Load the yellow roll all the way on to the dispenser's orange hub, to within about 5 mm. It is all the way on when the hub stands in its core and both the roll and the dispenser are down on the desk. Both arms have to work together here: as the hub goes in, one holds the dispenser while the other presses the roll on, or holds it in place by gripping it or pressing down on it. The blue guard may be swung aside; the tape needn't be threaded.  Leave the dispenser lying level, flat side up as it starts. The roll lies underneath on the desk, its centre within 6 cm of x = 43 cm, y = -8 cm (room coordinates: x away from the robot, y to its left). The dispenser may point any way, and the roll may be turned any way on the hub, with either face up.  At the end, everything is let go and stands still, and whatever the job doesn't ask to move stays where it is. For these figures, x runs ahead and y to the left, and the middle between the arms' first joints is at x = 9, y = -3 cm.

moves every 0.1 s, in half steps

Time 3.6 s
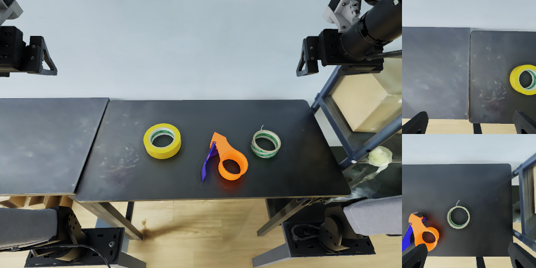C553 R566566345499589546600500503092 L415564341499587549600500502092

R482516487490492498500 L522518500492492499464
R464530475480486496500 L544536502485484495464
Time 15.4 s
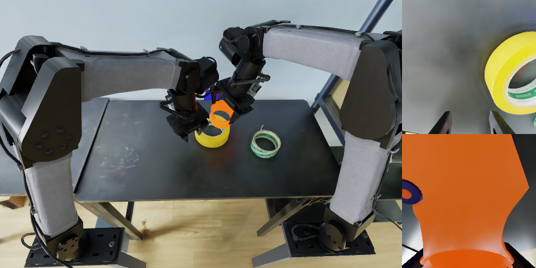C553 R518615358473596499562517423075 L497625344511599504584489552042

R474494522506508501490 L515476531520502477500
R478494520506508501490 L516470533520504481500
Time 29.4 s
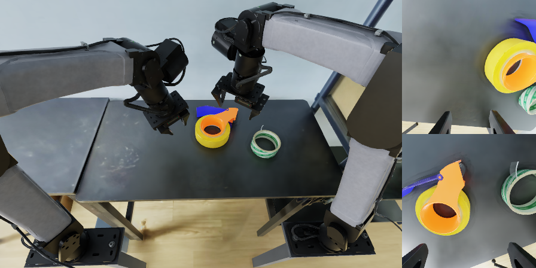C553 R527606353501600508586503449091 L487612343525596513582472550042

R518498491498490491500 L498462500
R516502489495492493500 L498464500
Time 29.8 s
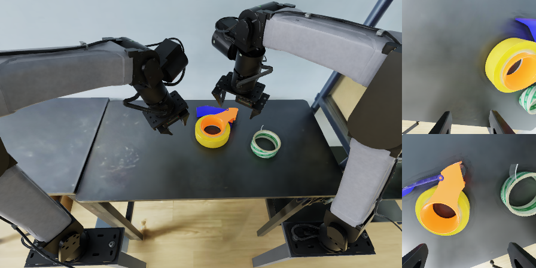C553 R528605353501600508587503451091 L487612343525596513582472550042

R516502489495496493500 L500464502
R516502489495496493500 L500464502
R516502489495496493500 L500464502
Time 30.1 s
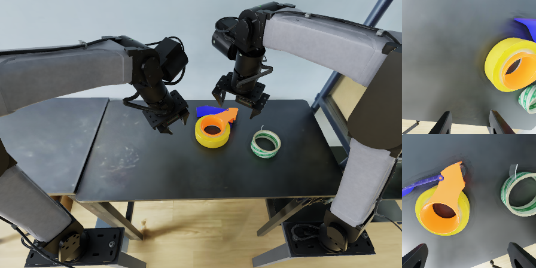C553 R528605353501600508587503451091 L487611343525596514582472549042

R516502489495496493500 L498470500
R516502489495496493500 L496482497
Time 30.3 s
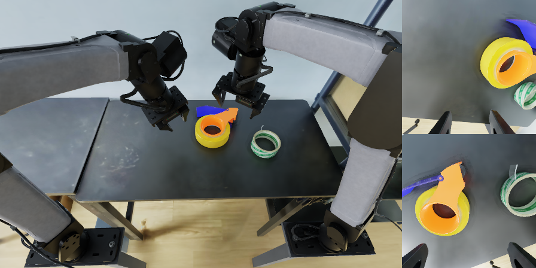C553 R528605353502600508587503451091 L487608343526595515582470548042

R514502488495496495500 L496496497
R512502488495496495500
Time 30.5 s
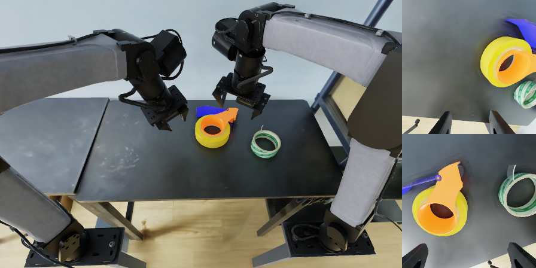C553 R528606353503600508588501452091 L487607343526595515582470548042

R510500492
R509498496
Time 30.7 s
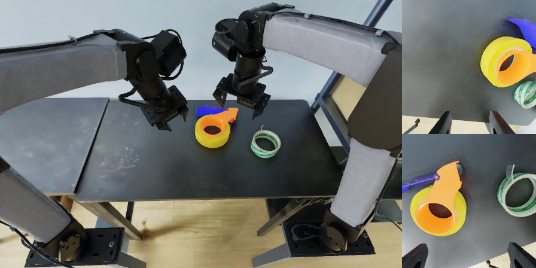C553 R529606352503600507588501453091 L487607343526595515582470548042

R507498495
R507498495
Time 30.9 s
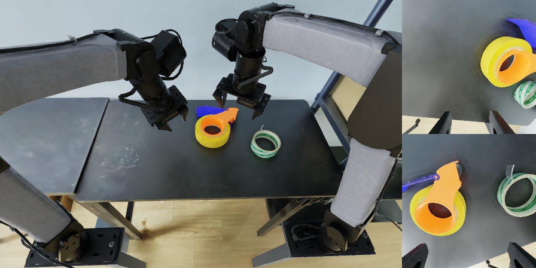C553 R529606352503600507588500453091 L487607343526595515582470548042

R507498495
R507498495
R507498495
R507498495
R507498495
R505498497
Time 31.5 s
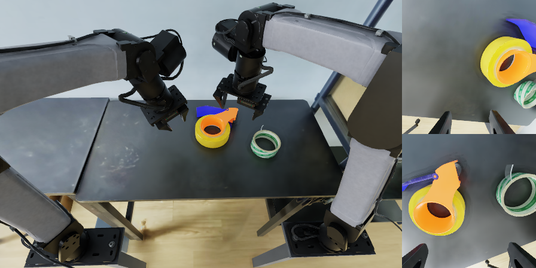C553 R529606352504600507588500453091 L487607343526595515582470548042

R503498496
hold
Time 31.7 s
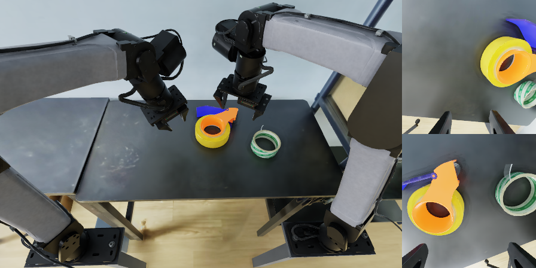C553 R529606352504600506588499453091 L487607343526595515582470548042

hold
hold
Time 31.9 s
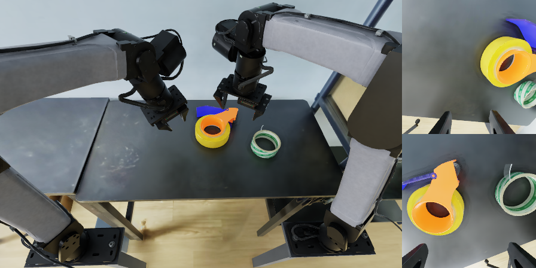C553 R529606352504600506588499453091 L487607343526595515582470548042

hold
hold
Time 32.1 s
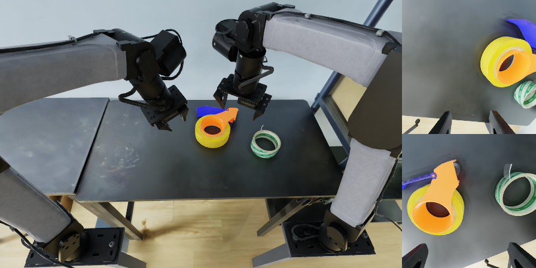C553 R529606352504600506588499453091 L487607343526595515582470548042

hold
hold
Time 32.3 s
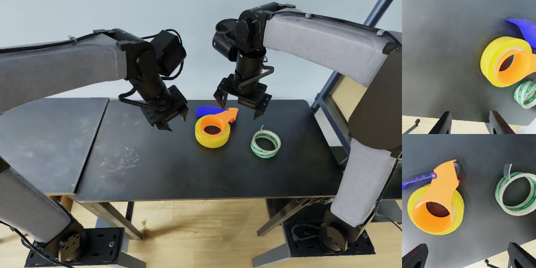C553 R529606352504600506588499453091 L487607343526595515582470548042

hold
hold
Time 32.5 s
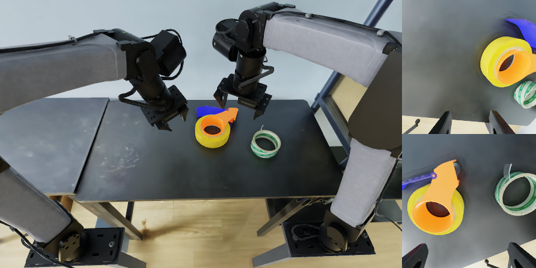C553 R529606352504600506588499453091 L487607343526595515582470548042

hold
hold
